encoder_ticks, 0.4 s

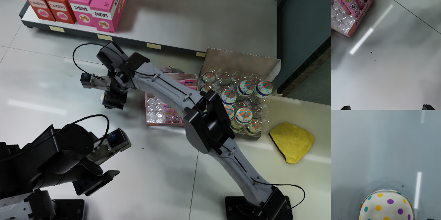R joints 47 150 136 -53 -17 -35, 367 157 40, 4 47 -88, 100 -8 0, 74. L joints -63 54 63 -66 0 0, 106 105 238, 25 -49 -84, -89 -46 0, 66. Camera 0 -4 785, 39 -4 -92, -2 -100 3
2587,3759,3596,1445,1853,1650,74,1336,2667,2768,1299,2048,2047,66

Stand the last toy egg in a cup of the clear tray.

2592,3773,3589,1462,1868,1667,74,1336,2667,2768,1299,2048,2047,66
